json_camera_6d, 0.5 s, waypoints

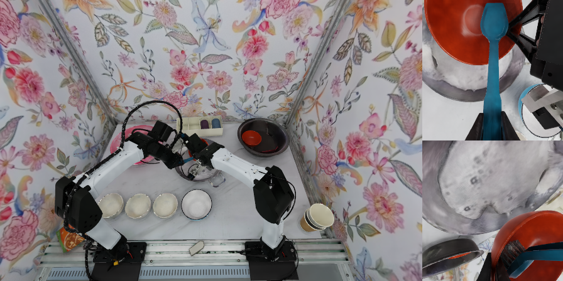R -23 80 867, 1 6 100, -79 -62 4, 6. L -137 95 812, 45 39 80, 63 50 -60, 19. Camera 872, 0 -64 -77
{"right": {"position": [-0.023, 0.080, 0.867], "rotation": [-0.618, 0.785, -0.046, -0.786, -0.616, 0.044], "gripper": 0.006}, "left": {"position": [-0.137, 0.095, 0.812], "rotation": [0.637, -0.771, 0.019, 0.625, 0.502, -0.597], "gripper": 0.019}}

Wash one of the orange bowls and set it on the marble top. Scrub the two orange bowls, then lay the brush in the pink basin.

{"right": {"position": [-0.023, 0.079, 0.866], "rotation": [-0.617, 0.786, -0.040, -0.787, -0.615, 0.046], "gripper": 0.000}, "left": {"position": [-0.163, 0.068, 0.822], "rotation": [0.604, -0.796, 0.037, 0.727, 0.531, -0.437], "gripper": 0.000}}
